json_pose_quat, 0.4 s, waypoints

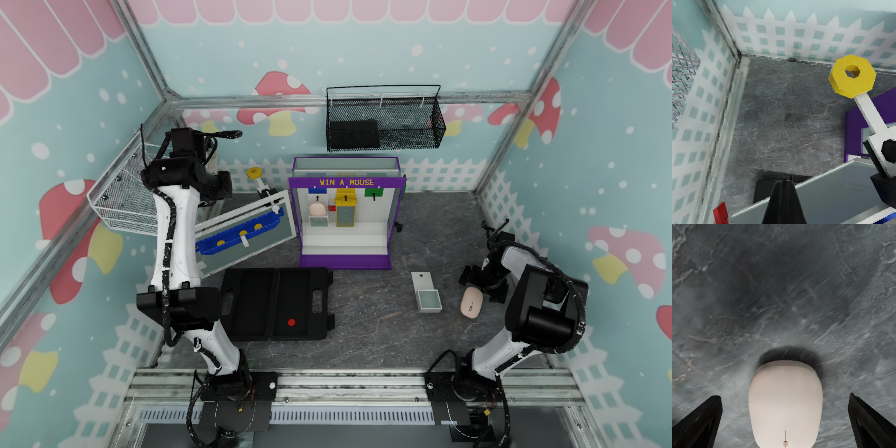R 266 -413 32, 4 -1 -100, -51 -86 -1, 88. L 419 357 343, 61 8 -78, 13 -99 -1, 0. Camera -126 37 881, 62 1 -78, 0 -100 -1
{"right": {"position": [0.266, -0.413, 0.032], "rotation": [0.001, 0.964, -0.265, 0.020], "gripper": 0.088}, "left": {"position": [0.419, 0.357, 0.343], "rotation": [0.024, -0.943, -0.059, -0.327], "gripper": 0.000}}

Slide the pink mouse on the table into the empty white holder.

{"right": {"position": [0.261, -0.412, 0.016], "rotation": [0.002, 0.965, -0.261, 0.013]}, "left": {"rotation": [0.025, -0.943, -0.060, -0.328]}}
